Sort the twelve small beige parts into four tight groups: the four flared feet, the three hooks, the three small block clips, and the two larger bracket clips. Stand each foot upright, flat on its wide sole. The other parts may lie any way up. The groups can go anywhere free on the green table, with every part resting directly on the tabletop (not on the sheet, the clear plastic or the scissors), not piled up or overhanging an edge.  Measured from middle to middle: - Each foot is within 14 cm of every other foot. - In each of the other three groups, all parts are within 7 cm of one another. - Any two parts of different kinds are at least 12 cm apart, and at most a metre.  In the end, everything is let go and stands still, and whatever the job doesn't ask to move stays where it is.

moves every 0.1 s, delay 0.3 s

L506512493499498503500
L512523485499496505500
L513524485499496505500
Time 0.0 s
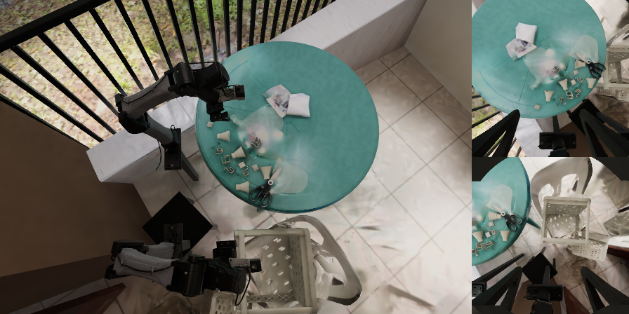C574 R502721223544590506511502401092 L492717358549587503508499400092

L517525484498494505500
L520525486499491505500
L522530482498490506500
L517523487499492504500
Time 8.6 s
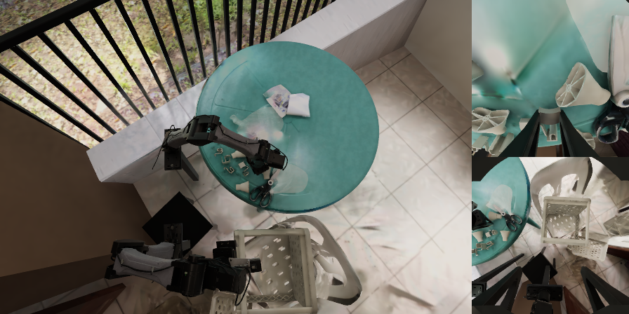C574 R502721223544590506511502401092 L521793319496600500550502413028

L479482532
L483486529500503497490
L482487531500503496490
L478486539499503494490
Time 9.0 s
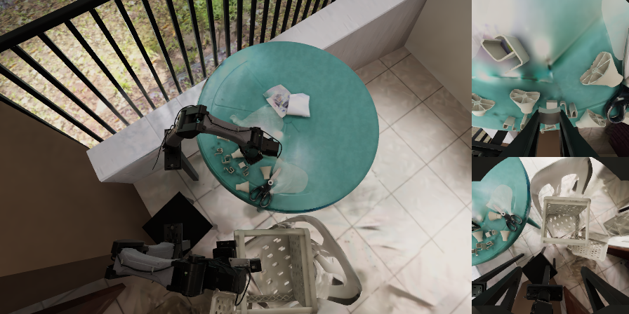C574 R502721223544590506511502401092 L514784329496600500552502415028

L490484531499502492490
L493484529500503491490
L492487529500504491490
L484489536500504492490
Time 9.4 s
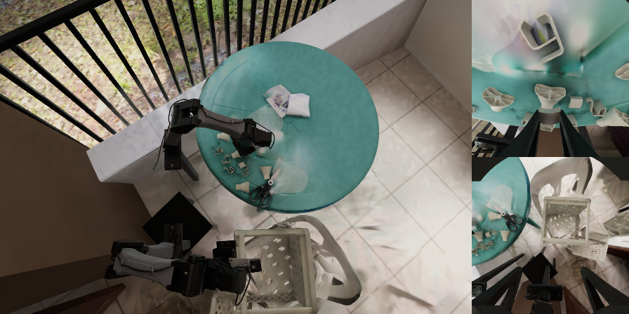C574 R502721223544590506511502401092 L504784339491600500552505415028

L490488531500502492490
L492487531500503492490
L490489531501504492490
L483490537501504493490
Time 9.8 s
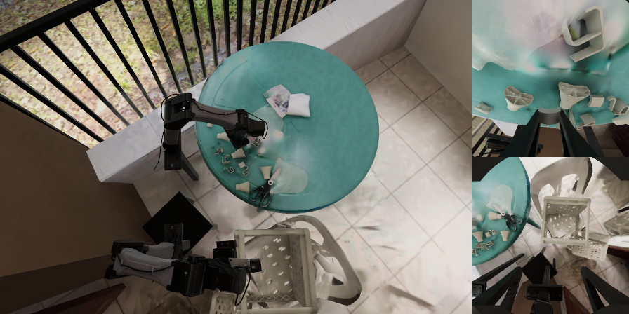C574 R502721223544590506511502401092 L498784347492600499552504415028

L489489530501503493490
L490489530502504492490
L488490531502505492490
L481491538502504493490
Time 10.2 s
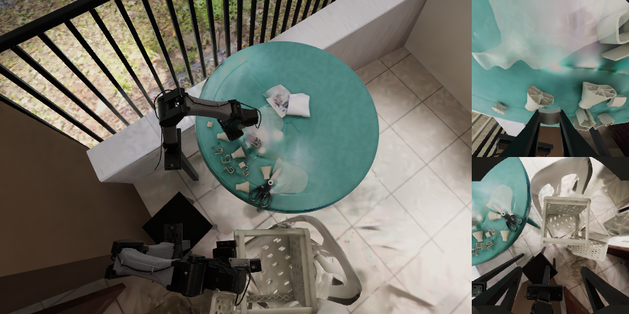C574 R502721223544590506511502401092 L492784357492600498553503415028

L488490531502503493490
L489495530503505493490
L488500530503506493490
L484503534503505493490
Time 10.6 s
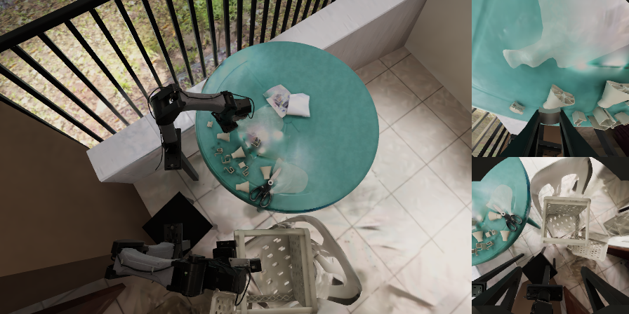C574 R502721223544590506511502401092 L486784366493600497553501416028

L490499530503503493490
L498503521504505492490
L503506514504505492490
L503510511504504493490
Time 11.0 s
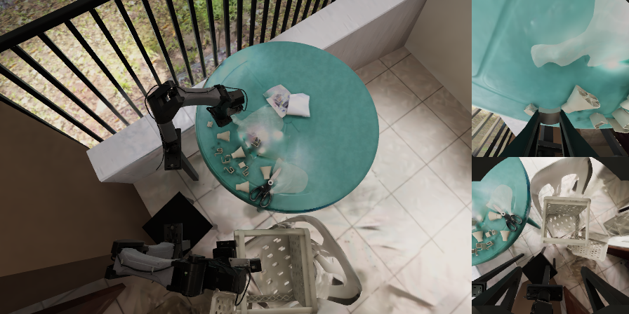C574 R502721223544590506511502401092 L479787373493600496553500415028

L503509513504502494490
L505508513504502494490
L504507511504502495490
L503507509503502496490
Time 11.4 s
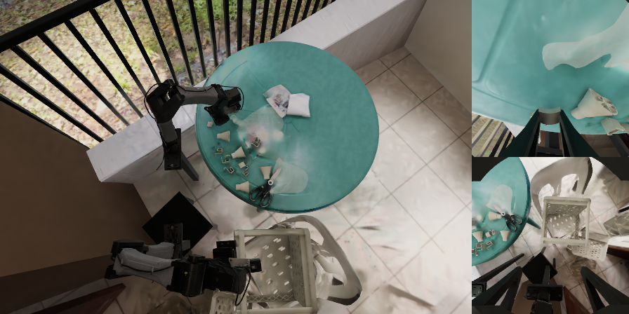C574 R502721223544590506511502401092 L477791376495600496551500414028

L503507508503501497490
L503508508502501497490
L502509508502501497490
L502507507502501497490
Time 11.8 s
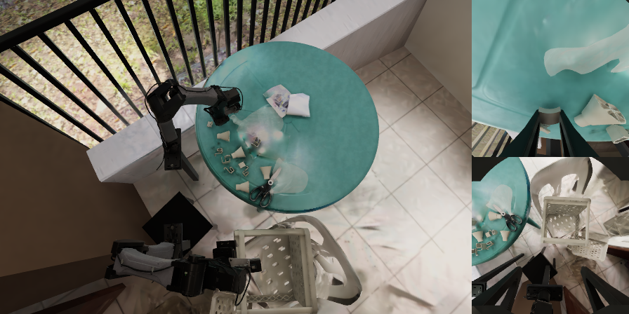C574 R502721223544590506511502401092 L478793377497600498550500413028

L502503507503501497490
L503500508503501497490
L503500508503501497490
L503500507502501496490
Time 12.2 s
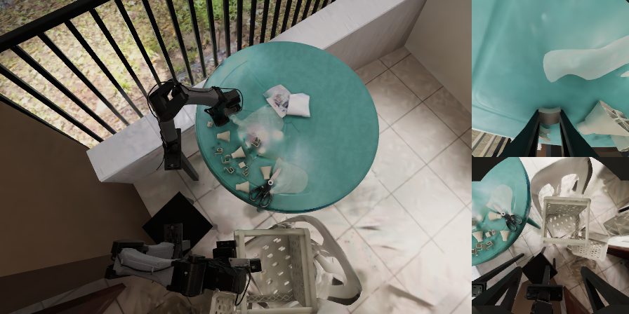C574 R502721223544590506511502401092 L478796377496600497550500413028

L503500507502501497490
L502500507502501497490
L502500507502500497490
L502500506502500497490
L502500506502500497517
L502500507502500497517
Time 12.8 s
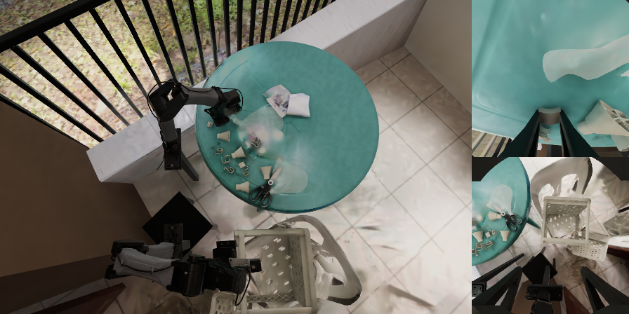C574 R502721223544590506511502401092 L478796377496600497549500413028

L502500507502500497515
L500500507502500498500
L500500507502500498500
L500500507
L500482507502502498500
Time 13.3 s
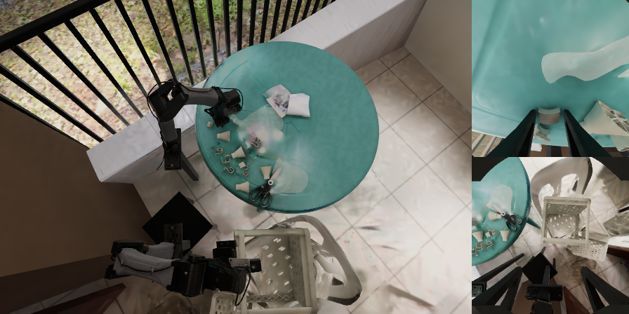C574 R502721223544590506511502401092 L478796377497600497549499413043

L500463507502504498500
L501449506503512498500
L503437505503519498500
L503439497503525499500
L502445489502528502500
L505455478502530503500
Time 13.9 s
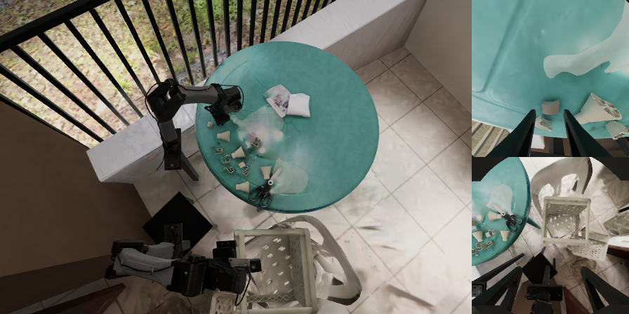C574 R502721223544590506511502401092 L480789378498600498545499411044

L511461470501531503500
L516471466502531502500
L518479466502530501500
L520487467502529501500
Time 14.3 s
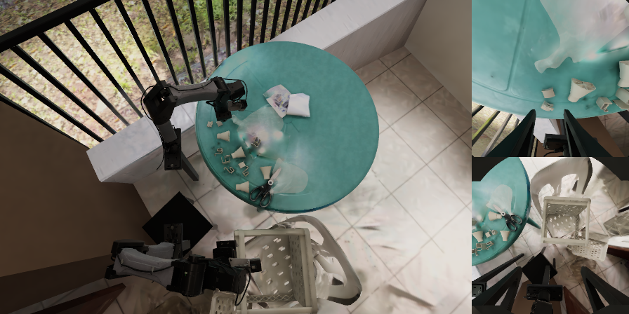C574 R502721223544590506511502401092 L484776376498600500521500402044

L522492468502528502500
L524494469502528502500
L525494469502528501500
L525493469502528501500
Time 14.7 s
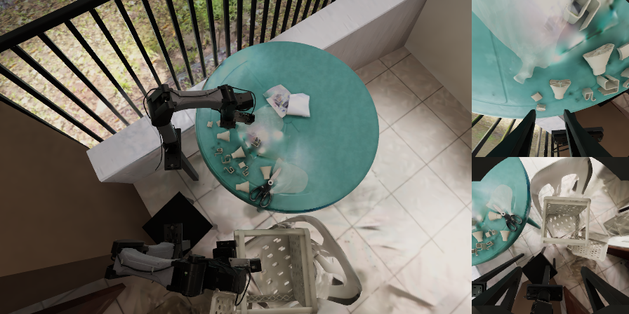C574 R502721223544590506511502401092 L491772364498600501490501400044

L525493468502528501500
L525494468502529501500
L524494468502529501500
L524494469502529502500
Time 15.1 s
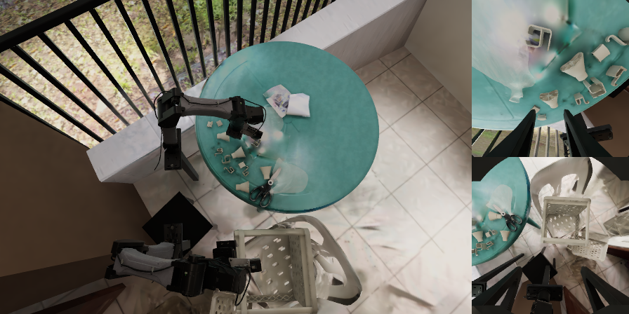C574 R502721223544590506511502401092 L501772353497600503463501407044

L524494469502529502500
L524494468502529502500
L522494468502530502500
L522494468502530502500
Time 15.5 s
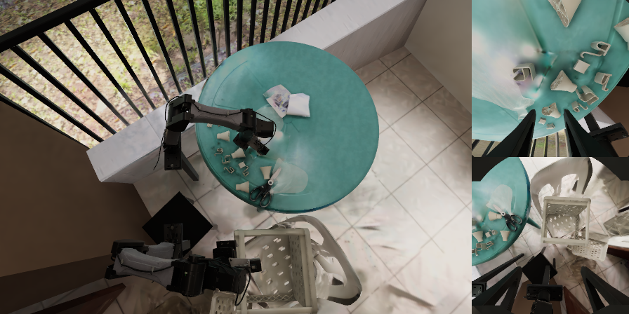C574 R502721223544590506511502401092 L510773342498600504438502422044

L522494468502530502500
L521495468502530503500
L521495468503530503500
L519497469503530503500
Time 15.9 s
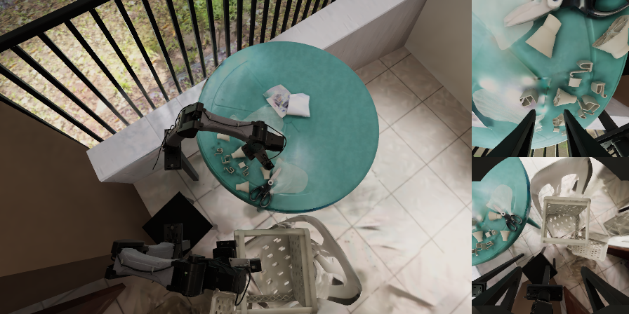C574 R502721223544590506511502401092 L520774330499600505418502442044

L518498470503530504500
L508498481503522504500
L506502485503520504500
L502504488503519505500
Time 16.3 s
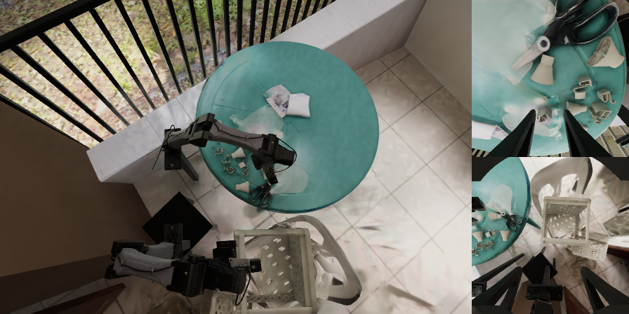C574 R502721223544590506511502401092 L530774319501600506405503468044

L507505486502519503500
L502504489502515503500
L497505494502512503500
L496504498502510502500
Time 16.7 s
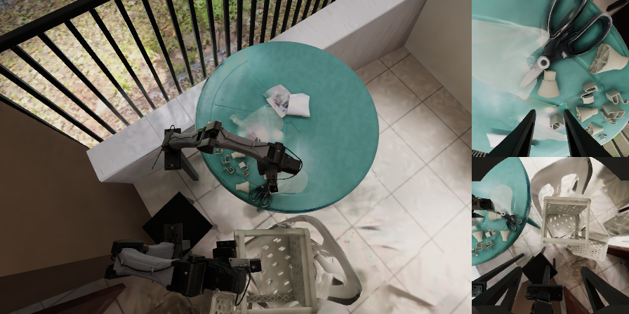C574 R502721223544590506511502401092 L535777313501600507401502486044

L497506499502509502500
L497509499502508502500
L498510498501507501500
L499511497501507500500
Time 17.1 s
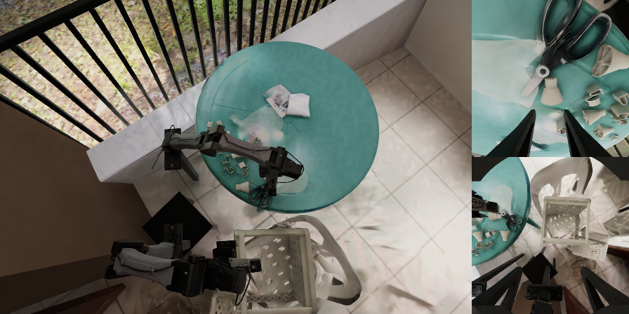C574 R502721223544590506511502401092 L536779311500600508400500496044

L501511497501507500500
L503506496501506498500
L503503496501505498500
L501502497501504499500
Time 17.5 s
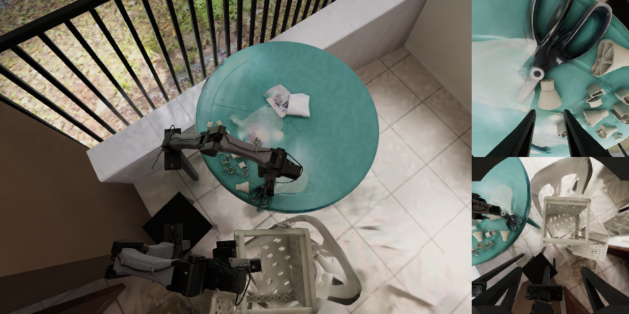C574 R502721223544590506511502401092 L535783311498600509400498501044

L501500497500503499500
L500500498500503499500
L500500498501503500500
L499498498
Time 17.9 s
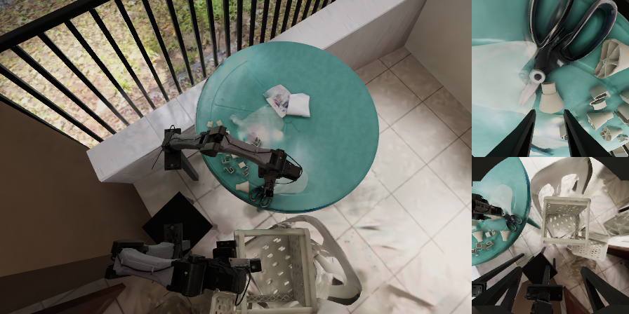C574 R502721223544590506511502401092 L536784310499600509400499503044

L500497498
L501497499
L501497500
L501497501
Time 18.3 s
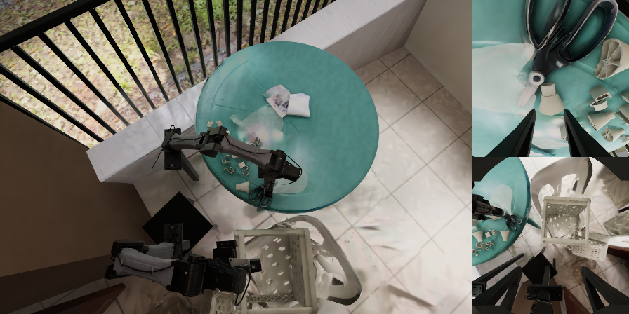C574 R502721223544590506511502401092 L535785310499600509400498505044

L500498501
hold
L498500501
L497501502
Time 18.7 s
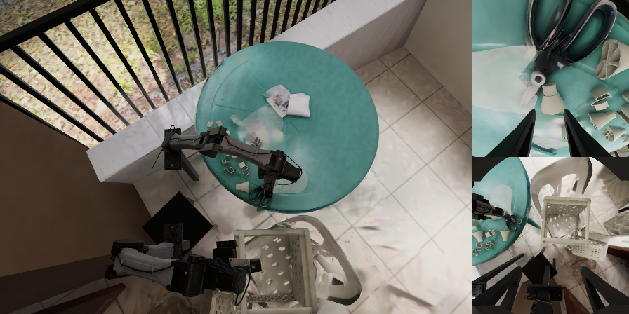C574 R502721223544590506511502401092 L536784310500600509400500506044

L497501502
L498501502
L498501501
hold
